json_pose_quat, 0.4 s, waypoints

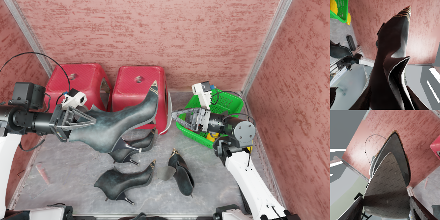R 220 -99 449, 7 97 21, 62 12 -77, 65. L 177 124 451, 1 -99 -12, -8 -12 99, 49. Camera -121 -69 891, 63 -1 -78, 0 -100 1
{"right": {"position": [0.220, -0.099, 0.449], "rotation": [0.727, -0.600, -0.182, -0.278], "gripper": 0.065}, "left": {"position": [0.177, 0.124, 0.451], "rotation": [0.663, 0.748, -0.028, 0.029], "gripper": 0.049}}

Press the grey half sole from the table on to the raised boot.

{"right": {"position": [0.236, -0.098, 0.448], "rotation": [0.714, -0.628, -0.179, -0.253], "gripper": 0.060}, "left": {"gripper": 0.006}}
